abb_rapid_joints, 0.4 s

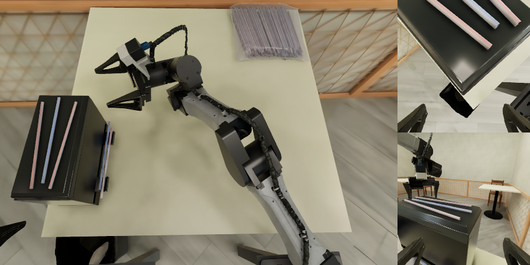R joints 31 160 126 75 -77 38, 417 216 196, -37 92 15, 93 37 4, 92. L joints 69 91 73 -88 33 117, 162 400 161, 43 -41 -81, -68 -73 1, 93. Camera 107 33 660, 38 -4 -92, -4 -100 3
T_ROB_R: MoveAbsJ [31.3,160.0,126.2,74.9,-77.5,38.1], vmax, fine, tool0;
T_ROB_R: g_MoveTo 92.5;
T_ROB_L: MoveAbsJ [69.4,90.6,73.3,-88.5,33.0,116.7], vmax, fine, tool0;
T_ROB_L: g_MoveTo 92.6;

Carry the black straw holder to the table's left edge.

T_ROB_R: MoveAbsJ [31.2,160.9,125.8,74.0,-77.5,37.9], vmax, fine, tool0;
T_ROB_R: g_MoveTo 93.2;
T_ROB_L: g_MoveTo 92.8;
